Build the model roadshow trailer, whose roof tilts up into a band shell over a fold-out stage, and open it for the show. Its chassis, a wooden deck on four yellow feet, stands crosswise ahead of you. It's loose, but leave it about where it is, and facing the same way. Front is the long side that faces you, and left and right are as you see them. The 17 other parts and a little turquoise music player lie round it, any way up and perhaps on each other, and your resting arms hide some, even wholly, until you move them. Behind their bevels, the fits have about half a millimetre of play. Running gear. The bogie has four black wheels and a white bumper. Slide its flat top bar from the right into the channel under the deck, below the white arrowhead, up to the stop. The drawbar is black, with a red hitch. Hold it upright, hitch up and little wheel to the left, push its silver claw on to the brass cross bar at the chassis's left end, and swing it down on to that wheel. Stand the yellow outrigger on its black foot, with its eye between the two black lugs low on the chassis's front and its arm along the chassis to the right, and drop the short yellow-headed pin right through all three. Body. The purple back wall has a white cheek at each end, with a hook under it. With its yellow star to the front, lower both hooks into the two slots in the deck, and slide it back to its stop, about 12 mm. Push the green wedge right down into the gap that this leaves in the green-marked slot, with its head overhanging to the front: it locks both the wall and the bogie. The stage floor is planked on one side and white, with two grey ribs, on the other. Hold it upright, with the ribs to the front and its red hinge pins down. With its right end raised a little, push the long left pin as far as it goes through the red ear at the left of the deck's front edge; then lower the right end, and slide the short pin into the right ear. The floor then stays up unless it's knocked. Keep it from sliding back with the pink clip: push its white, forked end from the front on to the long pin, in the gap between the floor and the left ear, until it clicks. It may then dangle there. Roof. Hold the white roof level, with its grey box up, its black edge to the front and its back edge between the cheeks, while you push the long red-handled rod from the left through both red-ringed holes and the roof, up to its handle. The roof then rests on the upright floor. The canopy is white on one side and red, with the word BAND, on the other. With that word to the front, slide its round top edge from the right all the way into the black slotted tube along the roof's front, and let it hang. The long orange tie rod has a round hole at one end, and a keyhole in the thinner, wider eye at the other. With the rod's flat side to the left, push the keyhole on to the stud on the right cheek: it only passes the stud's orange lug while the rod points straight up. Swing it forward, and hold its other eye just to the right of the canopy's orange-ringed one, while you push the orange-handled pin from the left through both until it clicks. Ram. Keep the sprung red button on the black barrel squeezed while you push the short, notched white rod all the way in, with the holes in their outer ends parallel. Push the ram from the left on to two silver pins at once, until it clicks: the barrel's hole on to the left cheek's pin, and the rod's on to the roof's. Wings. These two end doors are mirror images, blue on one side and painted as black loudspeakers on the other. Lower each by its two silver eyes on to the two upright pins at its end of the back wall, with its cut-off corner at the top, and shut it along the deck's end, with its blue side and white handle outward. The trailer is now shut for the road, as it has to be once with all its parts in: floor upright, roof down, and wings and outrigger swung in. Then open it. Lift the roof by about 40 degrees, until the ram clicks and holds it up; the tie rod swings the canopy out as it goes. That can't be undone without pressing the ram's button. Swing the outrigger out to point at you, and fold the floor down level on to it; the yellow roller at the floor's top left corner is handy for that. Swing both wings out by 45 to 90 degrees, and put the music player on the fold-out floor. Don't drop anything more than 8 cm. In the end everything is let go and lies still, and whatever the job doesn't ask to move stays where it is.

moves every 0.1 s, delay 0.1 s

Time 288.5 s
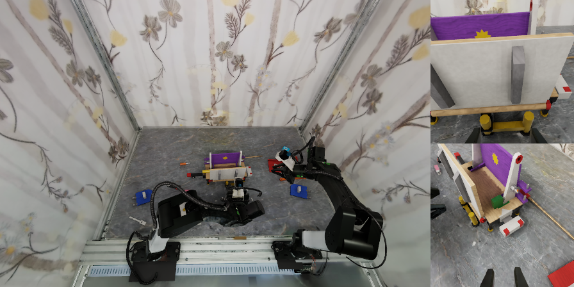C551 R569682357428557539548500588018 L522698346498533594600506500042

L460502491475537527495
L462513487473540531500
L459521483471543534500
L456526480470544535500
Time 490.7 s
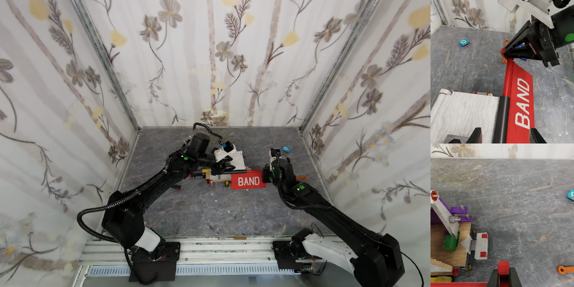C551 R561679360493557582600501508010 L520662352586547517520500402041

R489499501
R490500501
R490500501
R489500501
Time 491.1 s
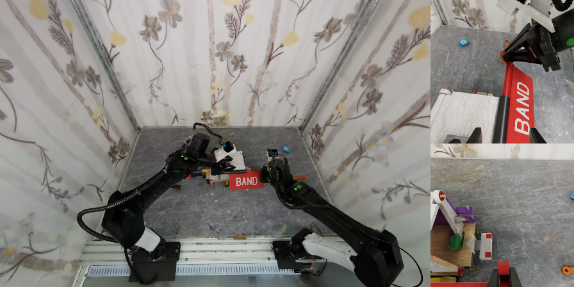C551 R559679360493557582600501508010 L520662352586547517520500402041

R489500501
R489500501
R489500501
R489500501
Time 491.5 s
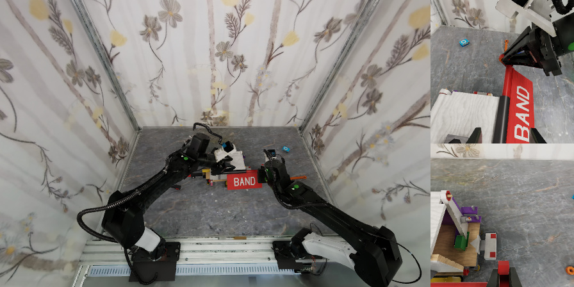C551 R556679360493557582600501508010 L520662352586547517520500402041

R489500501
R489500501
R490500501
R490500501
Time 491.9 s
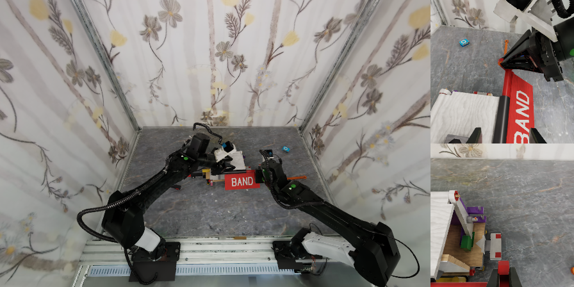C551 R553679359492557582600501509010 L520662352586547517520500402041

R490500501
R490500501
R490500500
R490500500
